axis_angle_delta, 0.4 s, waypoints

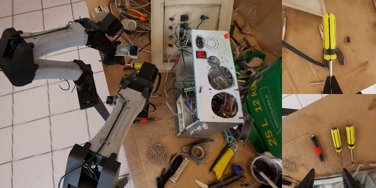R 203 32 105, 5 6 -100, 39 92 7, 48. L 188 266 67, 40 -16 -90, -42 -91 -2, 4. Camera 146 -170 817, 10 34 -94, 96 -28 0

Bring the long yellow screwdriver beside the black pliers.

right position: 0.0 0.0 0.0; rotation: -0.20 0.15 0.97 0.1; gripper: 4.8
left position: 1.0 -5.5 -1.0; rotation: -0.13 0.04 -0.99 9.5; gripper: 0.0
